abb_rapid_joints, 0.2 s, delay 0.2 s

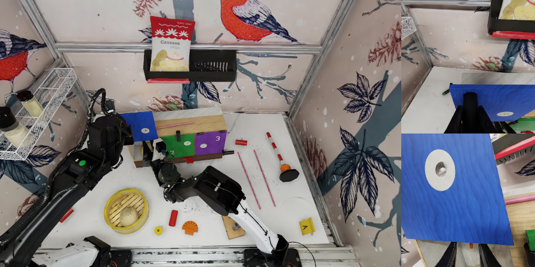R joints 57 141 83 77 27 7, 404 171 191, 85 45 28, 52 -80 -28, 24. L joints -26 65 68 -25 -31 -12, 358 227 353, 93 13 -34, 14 -99 -1, 17. Camera -116 -31 883, 63 -2 -77, -1 -100 2
T_ROB_R: MoveAbsJ [57.1,140.9,83.5,77.1,26.8,7.3], vmax, fine, tool0;
T_ROB_R: g_MoveTo 24.5;
T_ROB_L: MoveAbsJ [-25.8,65.0,67.5,-24.7,-30.6,-11.7], vmax, fine, tool0;
T_ROB_L: g_MoveTo 16.8;

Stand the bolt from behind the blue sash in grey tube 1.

T_ROB_R: MoveAbsJ [56.7,142.1,83.7,76.5,25.8,7.2], vmax, fine, tool0;
T_ROB_R: g_MoveTo 23.7;
T_ROB_L: MoveAbsJ [-26.0,65.0,67.1,-24.4,-30.6,-12.1], vmax, fine, tool0;
T_ROB_L: g_MoveTo 0.0;
